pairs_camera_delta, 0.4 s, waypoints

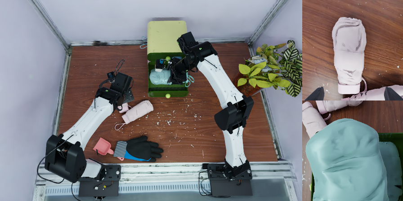R 82 -108 839, -51 32 80, 1 -93 37, 52. L -151 -19 870, -11 -6 99, 94 -32 9, 71. Camera 927, -2 -35 -93

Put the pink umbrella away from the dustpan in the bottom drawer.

R: position x=+1 y=-1 z=-1 rotation rx=+0.5 ry=+0.2 rz=+0.0 grip=-34 | L: position x=-4 y=+4 z=+2 rotation rx=-0.7 ry=-1.4 rz=+0.1 grip=+1
